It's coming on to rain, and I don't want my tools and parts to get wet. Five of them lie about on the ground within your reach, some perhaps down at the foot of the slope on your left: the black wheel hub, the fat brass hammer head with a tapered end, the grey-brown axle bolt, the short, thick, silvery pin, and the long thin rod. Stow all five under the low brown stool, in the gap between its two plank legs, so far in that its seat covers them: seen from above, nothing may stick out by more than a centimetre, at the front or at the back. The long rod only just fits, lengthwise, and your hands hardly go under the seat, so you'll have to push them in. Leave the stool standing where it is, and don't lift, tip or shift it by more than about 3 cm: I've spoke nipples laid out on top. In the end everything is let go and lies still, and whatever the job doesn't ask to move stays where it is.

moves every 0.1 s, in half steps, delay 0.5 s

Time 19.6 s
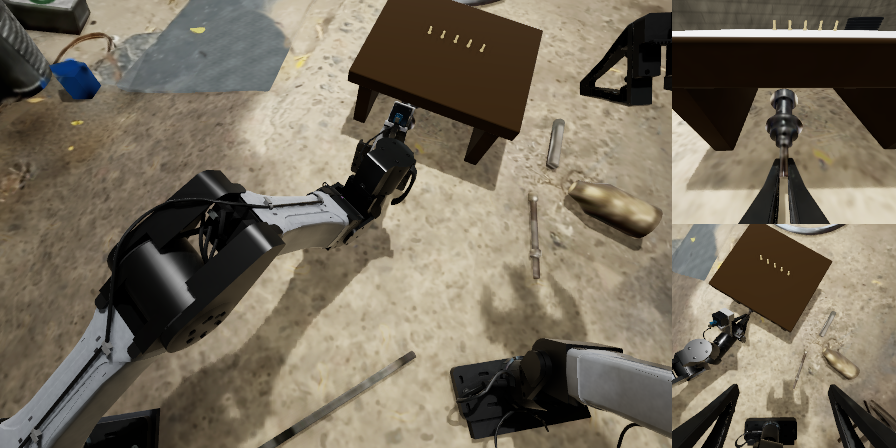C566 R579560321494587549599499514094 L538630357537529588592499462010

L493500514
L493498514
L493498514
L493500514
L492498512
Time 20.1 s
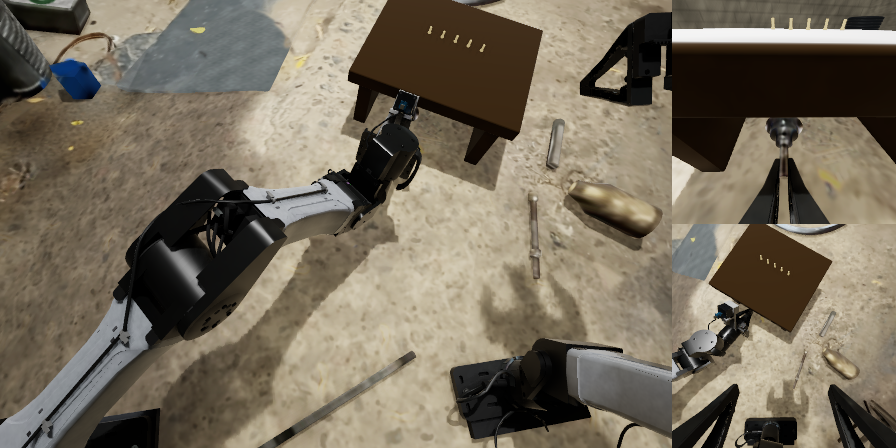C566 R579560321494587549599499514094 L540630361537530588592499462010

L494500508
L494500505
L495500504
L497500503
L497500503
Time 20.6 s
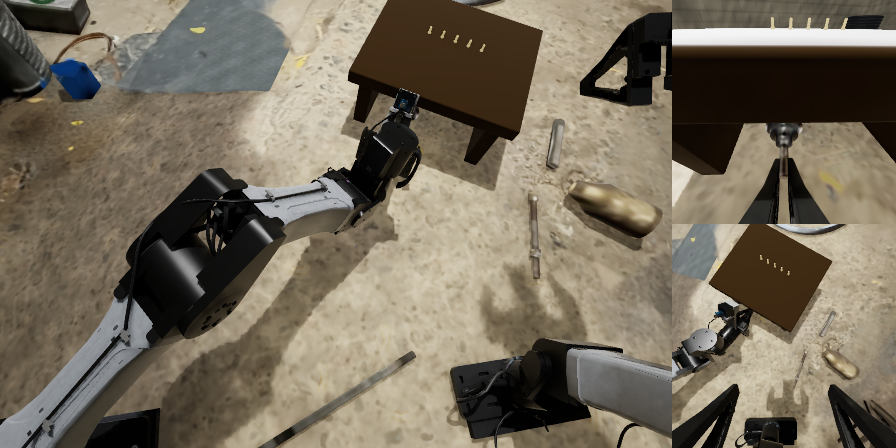C566 R579560321494587549599499514094 L540630361537530588592500461010

L497500503
hold
hold
hold
hold
hold
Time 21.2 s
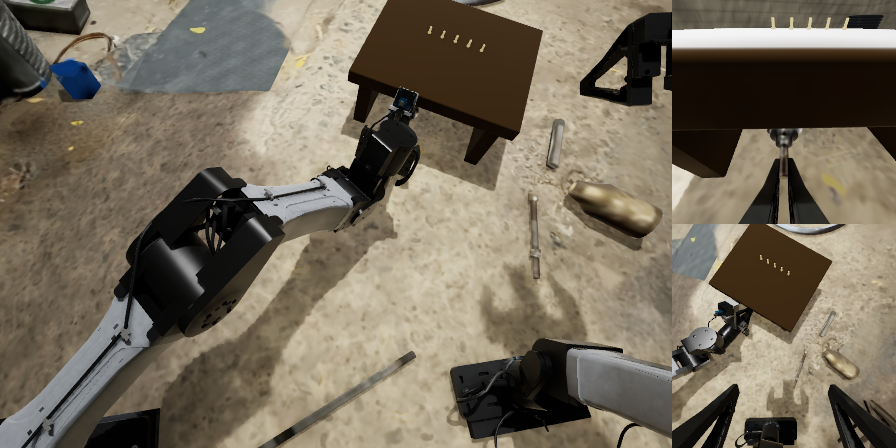C566 R579560321494587549599499514094 L539630362537530588592500461010

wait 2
R492506491499486496460 L497500500502498499515
R483514483499474493460 L497498500502498499515
R463534458497448487465 L492498488500498500512
R445546433498426483486 L496494474499502498500
R427558409497406481493 L490492443492504499500
R421564399500394482500 L485472421489506499500
R419574393497390484500 L458450417480508504500
R419582390494388487500 L437434427473508505500
R422584391494390490500 L411422452467508505500
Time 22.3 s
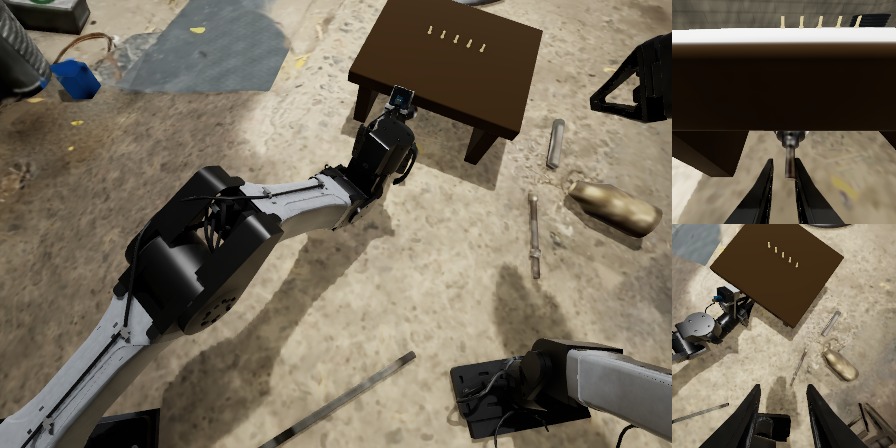C566 R575566316490589544595495531042 L536633362534531589593501464023

R423586389491390492500 L390414476464506504500
R428586388490392495500 L367420498463504506500
R430586391489394499500 L358436501460504508500
R431592393489396502500 L363454494458508510500
R433596394490398503500 L369464486457512511500
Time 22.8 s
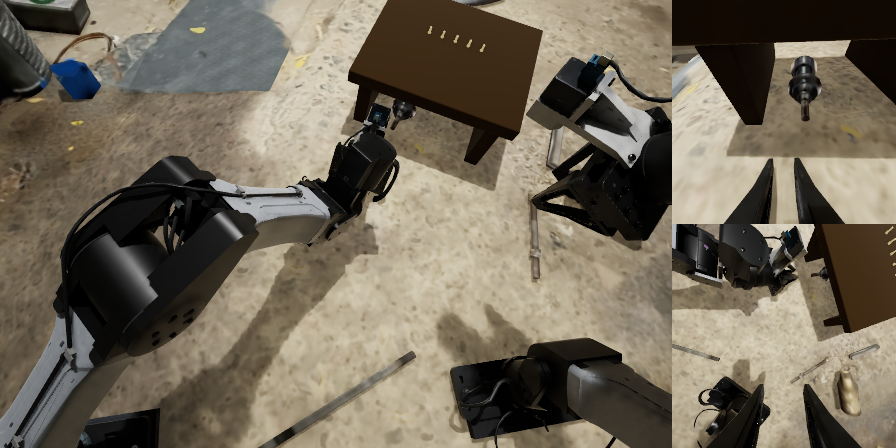C566 R562579297476592531560489579042 L525633351530545584594504465023

R435602406491410505500 L374460485459512511500
R440604417492424507500 L377446492464512507500
R446594443497450508500 L385432496470512502500
R455584463497470508500 L391428496474512501500
R465560480498486510500 L414434489479512500500
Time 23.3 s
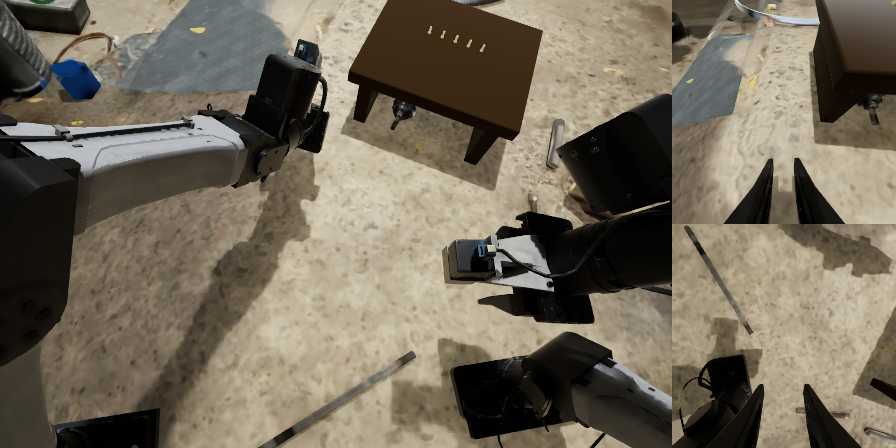C566 R548599275468595503493494600042 L492620358521563575596502472023

R474540488497494508500 L436442484482510497500
R481518493498498507500 L469454479486510496500
R488508492495500504500 L490462479490510495500
R495504488494500502500 L513472481495512494500
R501504486493502501500 L523476483496512493500
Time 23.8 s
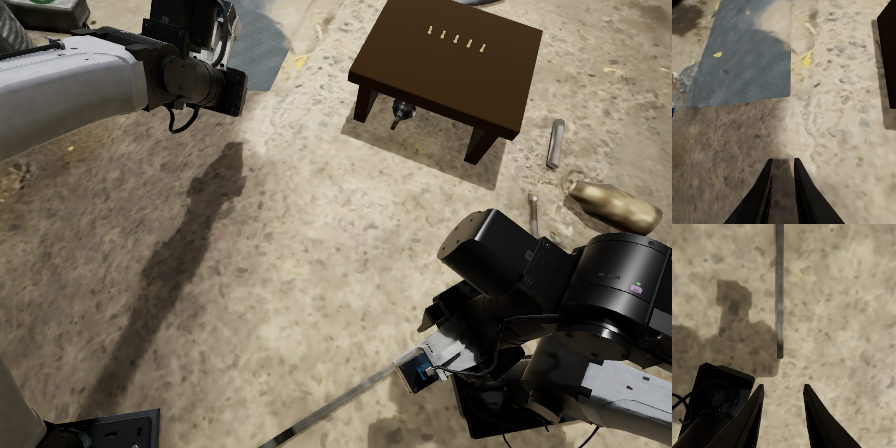C566 R539621260472595485450499587042 L457614364511579560597504477023

R505504485492500499500 L525476486499510493500
R505504485493500498500 L525474489501510492500
R505504485493500498500 L523476490502508490500
R505502488 L525476492502508490500
R505502493 L522476492502508493500
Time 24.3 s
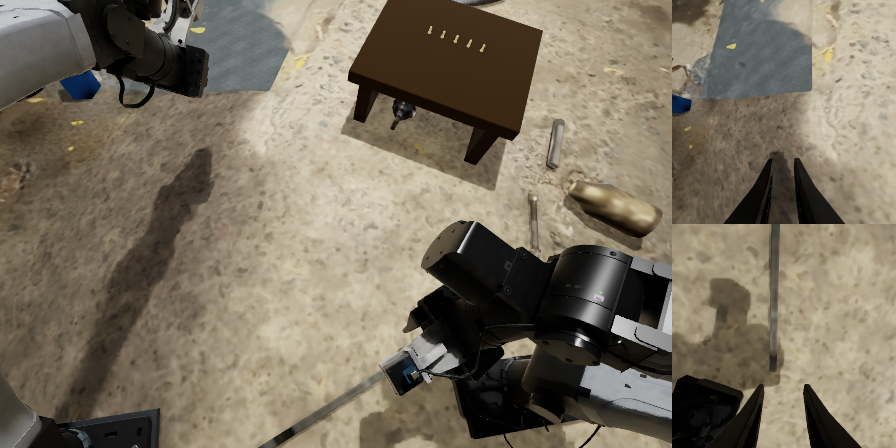C566 R536623261469594487450495586042 L449611363510583555597504477023

R505500496 L516476494503506495500
L512476495503504497500
L507476499
L503482500
L501490502
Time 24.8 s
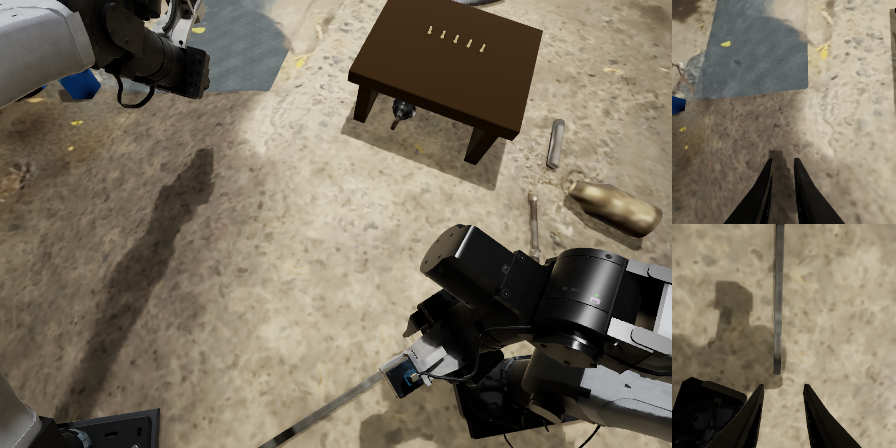C566 R536623259470594484450498586042 L451611362513583554597501474023

hold
hold
hold
R496510498500502500500
R493520498500504500500
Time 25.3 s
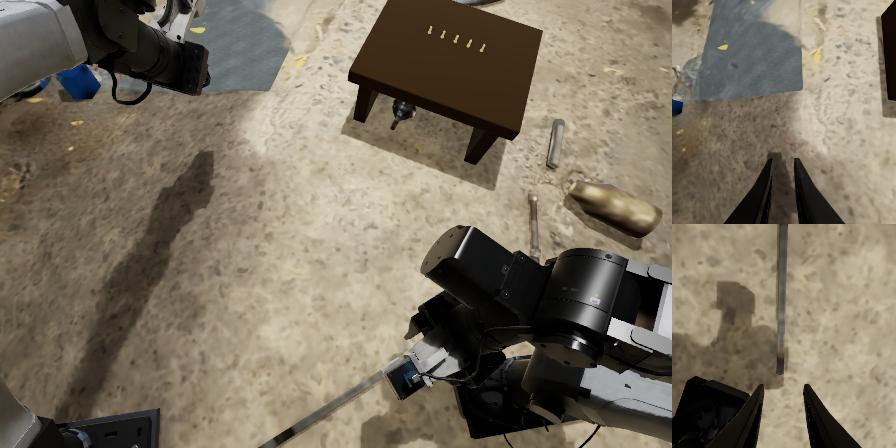C566 R537623259470594483449499586042 L452608362515582555596500473023

R489538494
R485548492
R482550494 L498504501
R477544501504502505500
R477528507505502506500
R479520510508500506500
R482508510508500506460
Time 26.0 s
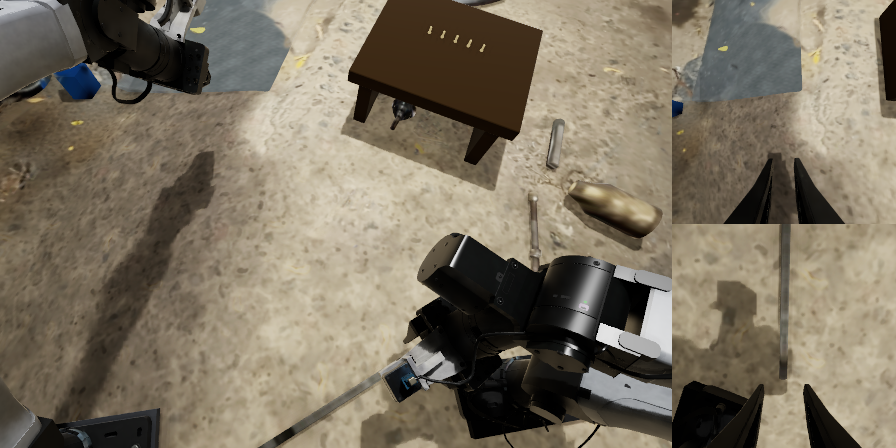C566 R537628256472594482450502586042 L452608362515582555596500473023

R488504510507500505460
R492502509505502503479
R495502507504500502490
R495502507504500502490
R497502508504500502490
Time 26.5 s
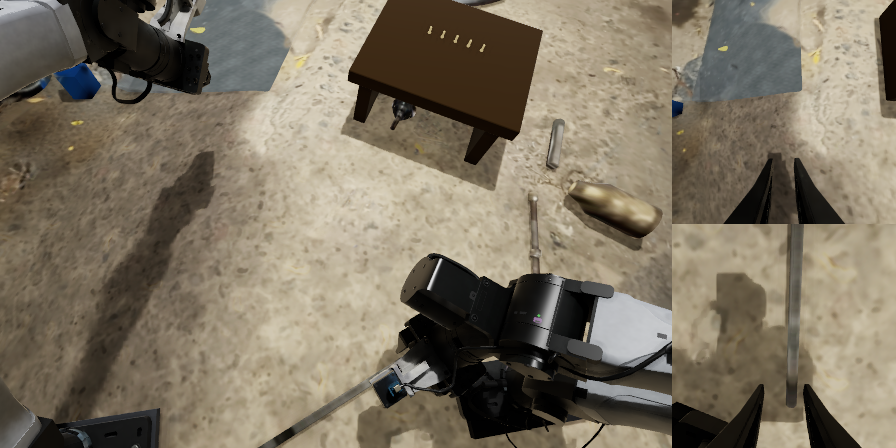C566 R536635255472594480449503586021 L452608362515582555596500473023

R501490507504500499490
R504478507503498497490
R502448514
R500420521
R493416522504498505490
R487426516504498507490
R494456505
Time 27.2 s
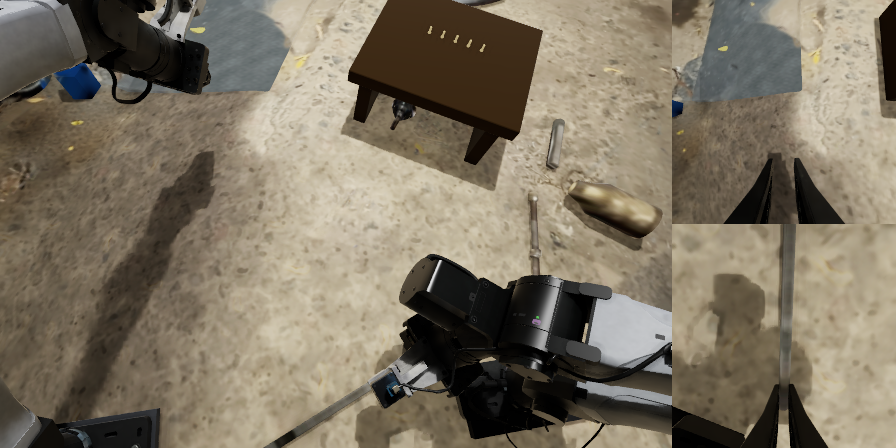C566 R535635255472594481450502586011 L452608362515582555596500473023

R499474498
R496480501
R490480503500498506490
R487480506501498507490
R484478506501498510490
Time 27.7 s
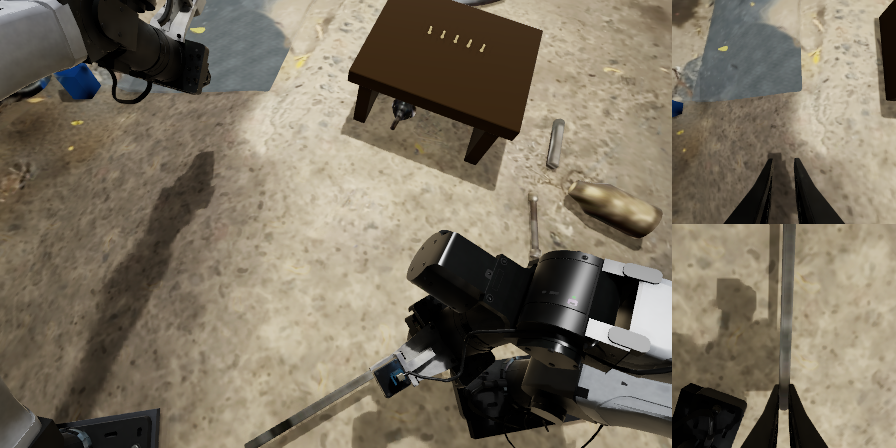C566 R535624259473595484451501587011 L452608362515582555596500473023

R485482505501498507490
R490488501500498506490
R495494497
R496496495
R496498495
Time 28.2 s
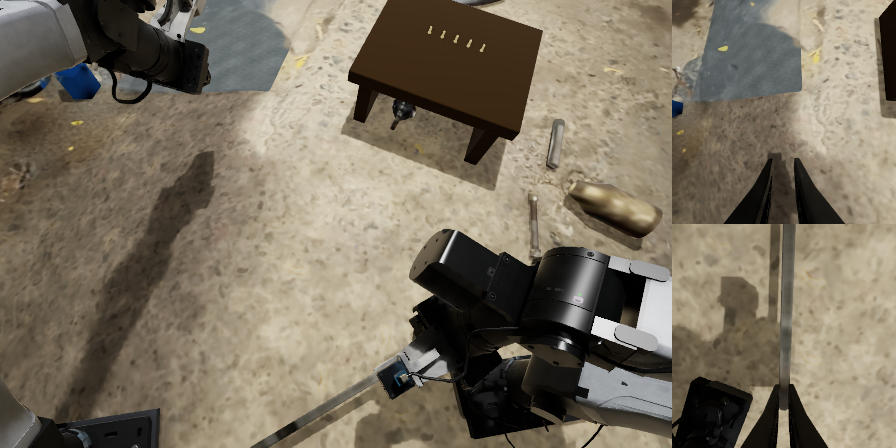C566 R536624258474595483451502587011 L452608362515582555596500473023

R497498497
hold
hold
hold
hold
